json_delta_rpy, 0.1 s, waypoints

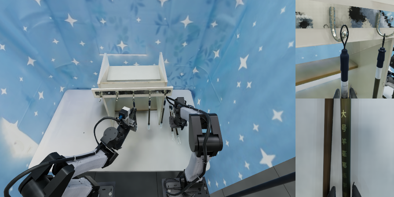R 354 -234 15, 23 0 -97, 1 -100 0, 18. L 318 18 247, 88 -45 14, -45 -89 -1, 10. Camera -120 -27 849, 65 -4 -76, -5 -100 1

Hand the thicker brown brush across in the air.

{"right": {"position": {"x": -1.0, "y": -0.6, "z": 0.4}, "rotation": {"roll": -0.5, "pitch": 0.6, "yaw": -0.1}}, "left": {"position": {"x": 9.3, "y": 1.6, "z": -5.7}, "rotation": {"roll": -0.1, "pitch": -0.2, "yaw": 0.5}, "grip": 0.00}}
